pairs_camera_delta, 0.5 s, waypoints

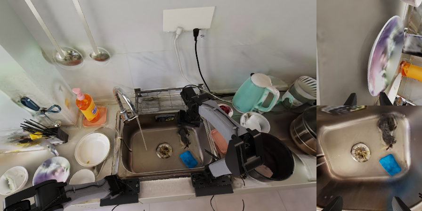R 143 97 855, -12 46 88, 99 15 5, 65. L -515 435 744, -22 -27 94, -19 -93 -32, 31. Camera 902, -3 -57 -82

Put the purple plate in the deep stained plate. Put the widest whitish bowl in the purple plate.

R: position x=+212 y=-31 z=-9 rotation rx=-6.9 ry=+15.2 rz=-14.1 grip=+1 | L: grip=+1
